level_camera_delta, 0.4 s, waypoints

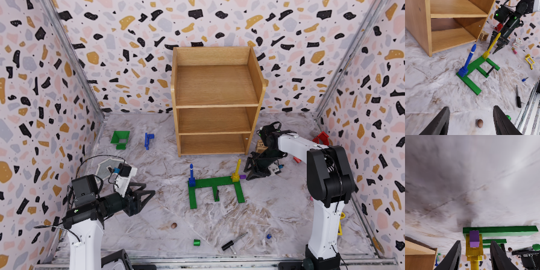R 206 843 492, -49 87 -10, 13 -4 -99, 34. L -168 690 342, 72 38 58, 69 -35 -63, 50. Camera 883, 1 77 64, 100 -2 0

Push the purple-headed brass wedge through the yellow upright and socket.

R509484506533471495501 L500500500500500500501
